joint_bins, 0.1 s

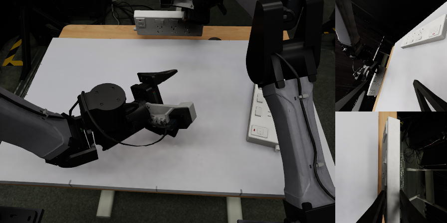R joints 16 147 139 -43 -19 -77, 600 -83 93, 46 47 -75, 85 1 53, 31. L joints -60 105 36 60 -14 55, 269 -74 124, 68 -71 -16, -47 -26 -84, 92. Camera -76 -89 552, 57 6 -82, 6 -100 -4

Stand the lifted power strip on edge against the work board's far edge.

128 128 127 129 128 128 0 128 128 128 128 128 128 255
